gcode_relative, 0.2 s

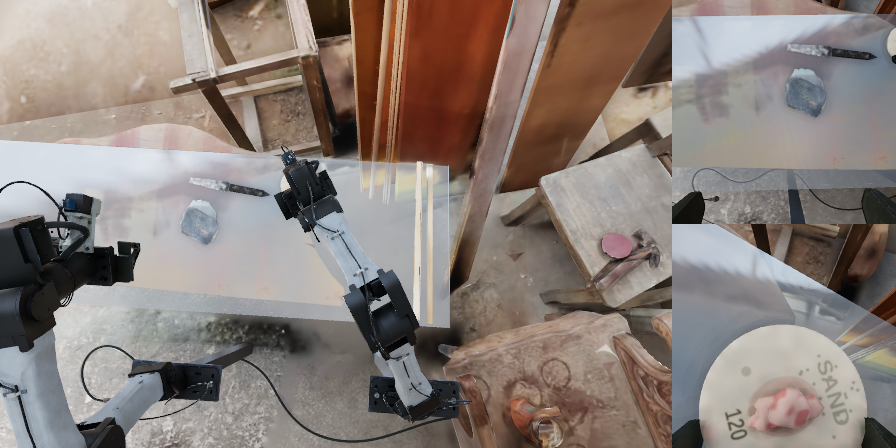R 476 19 14, 44 27 -86, 52 -85 0, 91. L 270 321 298, 47 -1 -88, -1 -100 1, 92. Camera 188 -87 1048, 19 1 -98, 6 -100 0

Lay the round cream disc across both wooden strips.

T1 G91 G1 X0.0 Y0.0 Z0.0 A0.0 B0.0 C0.0 S91.8
